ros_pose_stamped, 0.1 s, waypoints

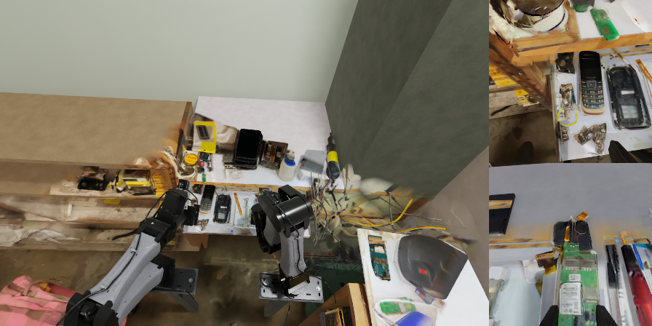R 303 -121 13, 82 -3 -57, -4 -100 -1, 33. L 229 164 131, 66 -7 -75, -11 -99 0, 70. Camera -174 -40 1029, 56 1 -83, 6 -100 3
right_pose: {position: {x: 0.3026, y: -0.1209, z: 0.0131}, orientation: {x: 0.886, y: -0.022, z: 0.462, w: 0.003}}
right_gripper: {position: 0.0326}
left_pose: {position: {x: 0.2293, y: 0.1641, z: 0.1308}, orientation: {x: 0.933, y: -0.053, z: 0.356, w: 0.019}}
left_gripper: {position: 0.0702}

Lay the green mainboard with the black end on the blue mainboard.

right_pose: {position: {x: 0.3034, y: -0.1232, z: 0.0087}, orientation: {x: 0.890, y: -0.022, z: 0.454, w: 0.015}}
right_gripper: {position: 0.0239}
left_pose: {position: {x: 0.2292, y: 0.1639, z: 0.1306}, orientation: {x: 0.933, y: -0.055, z: 0.355, w: 0.018}}
